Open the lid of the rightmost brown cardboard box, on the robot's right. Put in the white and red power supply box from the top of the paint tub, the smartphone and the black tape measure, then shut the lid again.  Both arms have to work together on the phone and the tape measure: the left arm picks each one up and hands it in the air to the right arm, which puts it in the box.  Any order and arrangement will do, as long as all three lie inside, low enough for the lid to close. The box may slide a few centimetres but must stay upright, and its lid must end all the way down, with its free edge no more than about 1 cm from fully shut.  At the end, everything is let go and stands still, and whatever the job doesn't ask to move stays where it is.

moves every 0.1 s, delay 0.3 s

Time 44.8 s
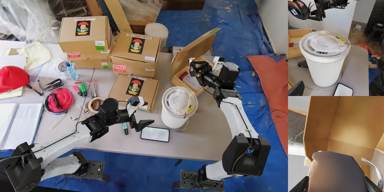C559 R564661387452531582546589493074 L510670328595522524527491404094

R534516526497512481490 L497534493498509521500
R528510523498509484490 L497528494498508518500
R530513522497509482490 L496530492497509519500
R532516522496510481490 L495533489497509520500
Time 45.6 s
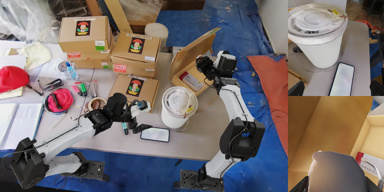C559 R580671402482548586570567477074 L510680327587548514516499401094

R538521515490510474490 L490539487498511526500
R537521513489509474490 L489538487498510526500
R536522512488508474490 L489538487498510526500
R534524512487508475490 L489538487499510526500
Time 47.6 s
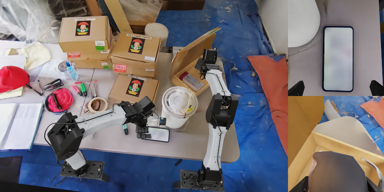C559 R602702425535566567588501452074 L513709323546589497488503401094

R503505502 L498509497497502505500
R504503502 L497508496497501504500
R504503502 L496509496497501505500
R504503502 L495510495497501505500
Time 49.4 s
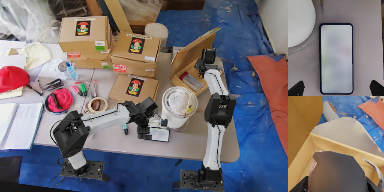C559 R603704427538565566587500450074 L514712322541591494486500401094

R497529508 L500526501
R497518507 L502521502
R497504507 L502514503
R498501507503500500490 L502512503
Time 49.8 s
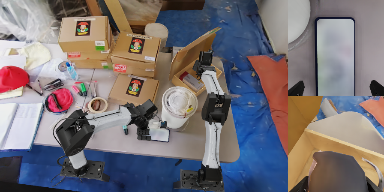C559 R603716432538566565587500450074 L513719322540592493486499401094

R498502505 L501511502
R498506504 L500512501
R498510502 L499513500
R498510501 L499510500
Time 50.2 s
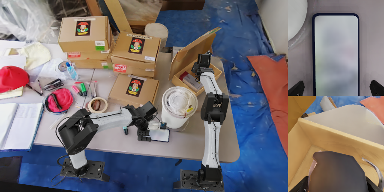C559 R603720433538566565587500450074 L514723322541591494485500401094

R497512500 L499510500
R497514499 L499510500
R497516498 L498511500
R497516497 L498510500
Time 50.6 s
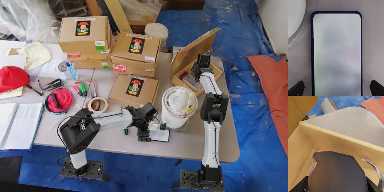C559 R603720434538565566587501450074 L514725322541591494485500401094

R498515497 L498508500
R498512497 L498506500
R498511497 L498505500
R498509497 L498506499
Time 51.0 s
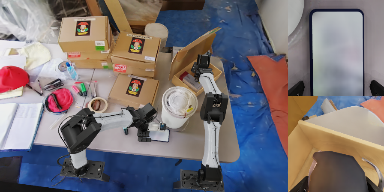C559 R603721434538564567587501450074 L514726322541591494485500401094

R498509497 L498505499
R498508497 L499503500
R498506498
R498502499
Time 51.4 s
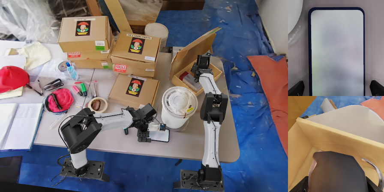C559 R603722434538565566587501450074 L514727322541591494485500401094

hold
hold
hold
hold
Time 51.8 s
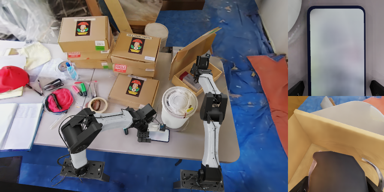C559 R602724434537565566587500450074 L514728322542591494485501401094

hold
R501499500500500500516 L500500499499500500468
R501499500500500500516 L500500499499500500468
R501499500500500500513 L500500499499500500482
R500502498 L500499499499500500487
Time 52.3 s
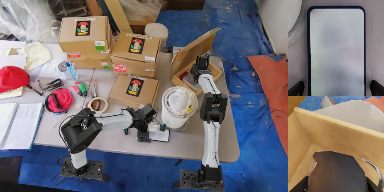C559 R602724434537565566587500450075 L514728322542591494485501401087

R499503497 L500499499499500500487
R499503497 L500499499499500500487
R499488496 L498475498
R498472495 L496452497
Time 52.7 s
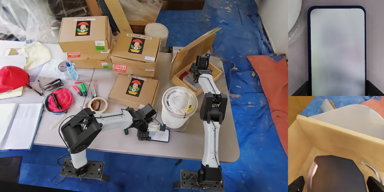C559 R602723435538564567586501450089 L514728322542591495485501401075

R495448492501499502500 L489430494501501498490
R491427489503499504500 L487411495504503494490
R491434491504499504500 L491426498505503493490
R486433490508497510500 L492440501509506489490
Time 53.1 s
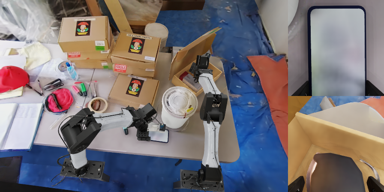C559 R602722433538566565586500450089 L512725321538592492485498401075

R480441489511495516500 L490454503512509487490
R476452484511494522500 L489459505515512484490
R475454485513493525500 L492457507518514481490
R474453486515492526500 L499457509519515478490
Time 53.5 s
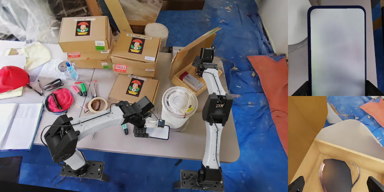C559 R601703431535564568586506450089 L509706320543590496482505402075

R476452485516492527500 L505457511521516476490
R476453482516492527500 L509456514521517475490
R474451480516491527500 L511454515522517475490
R478460486513492521500 L512458513519513478490
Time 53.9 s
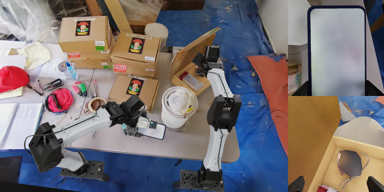C559 R594692425518563575585529455089 L504699321552585501472519406075

R477460484512491520500 L513458512519513479490
R477462480512490520500 L513457511519514478490
R479470478509491518500 L512459512517512479490
R479465476510490518500 L513457513518512479490
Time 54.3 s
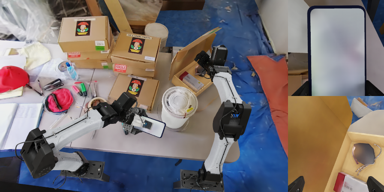C559 R588681419501556583577552464089 L504693324564577505464536414075

R477462474511490518500 L514455512519513478490
R478466473510490517500 L514456512518512479490
R476466470510489517500 L514455513519513478490
R474466469510488518500 L515454513519513478490
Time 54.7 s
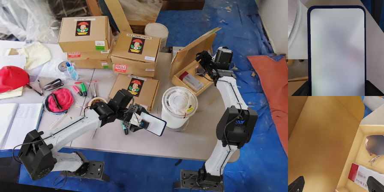C559 R583674412487550586569567471089 L505689327573568506461549422075

R475470469509488517500 L515456512519513479490
R473470467508487517500 L516457513518513479490
R471470466508486517500 L516459514518513480490
R471473465508486517500 L516459515518513480490
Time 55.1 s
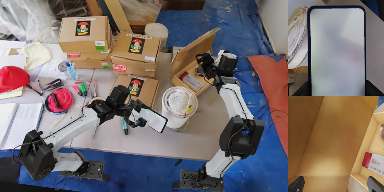C559 R577668402473542587558579480089 L507683330581558506461562432075

R469474464507485517500 L516455515520513479490
R468476463507485516500 L516450515521513478490
R468477463506485515500 L516446516521513478490
R467478461505484515500 L516445516522513478490
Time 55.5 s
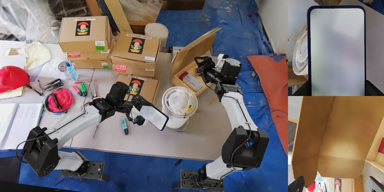C559 R570662392459532585546588489089 L510681334587548502462572442075

R466479461505483515500 L515445516522513478490
R464481460504482514500 L513447514521513479490
R463484459503481514500 L512448514521513479490
R463484457503480513500 L512448513522513479490
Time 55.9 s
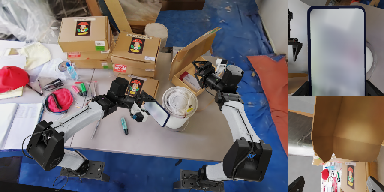C559 R563657382446523581533594496089 L514676338593537498466582454075

R464486457502481513500 L511449512522512479490
R464487455502480512500 L510450512522512480490
R465489455501480511500 L509450512521512480490
R470490458501481509500 L507451511520511481490
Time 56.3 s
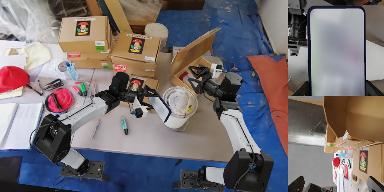C559 R554654371433514573520598500089 L518670343596525493474591467075

R474492462501483508500 L505454509519510483490
R478494466500485506500 L503458507517509485490
R481496469500486505500 L502460506516507486490
R485497475501489504500 L500465505514506488490
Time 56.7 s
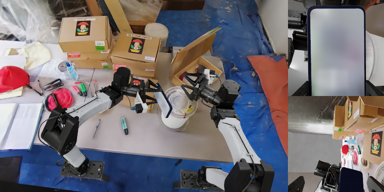C559 R545652360421506562509600501089 L522665347598514486483597480075

R488498478501490503500 L499467504512504490490
R489500480501491502500 L499469504510504491490
R490499481501492502500 L499470504510503491490
R490499482501492502500 L499471505509502492490
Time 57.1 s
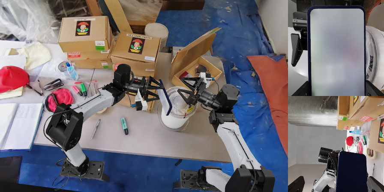C559 R541651353416503554503600500089 L523661348598508480490599490075

R492500484501493501500 L498473505508501493490
R492500484501493501500 L498473506508501493490
R492501483501493501500 L498473506508501493490
R492501485501493501500 L498475506507501493490
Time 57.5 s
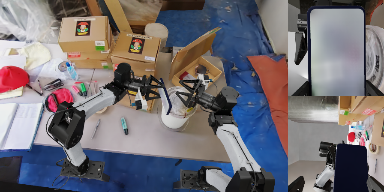C559 R539650350413501550501600499089 L524659349597505477494600494075

R494501488502494500500 L498476505507500494490
R495500490502495500500 L497476504506499494490
R496501491502496500500 L497476504506499495490
R496502492501496500500 L497477504506499495490
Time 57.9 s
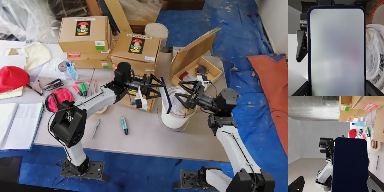C559 R538650348412500547500600499089 L525658349597503475496600496075

R496502492501496500500 L497478504505499496490
R497501493501497500500 L497480503505499496490
R498500495 L498486502503499497490
R499499497 L498492499
